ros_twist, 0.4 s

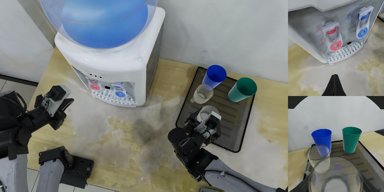R 281 -179 126, 90 -38 -19, -39 -92 -2, 72. L 201 300 206, 74 -35 -58, -52 -84 -15, 0. Camera 58 14 806, 34 8 -94, 22 -97 0

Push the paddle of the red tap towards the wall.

right_twist: {linear: {x: 0.057, y: -0.104, z: -0.010}, angular: {x: -0.01, y: 0.00, z: -0.19}}
right_gripper: {position: 0.052}
left_twist: {linear: {x: 0.000, y: 0.000, z: 0.000}, angular: {x: 0.00, y: 0.00, z: 0.00}}
left_gripper: {position: 0.000}
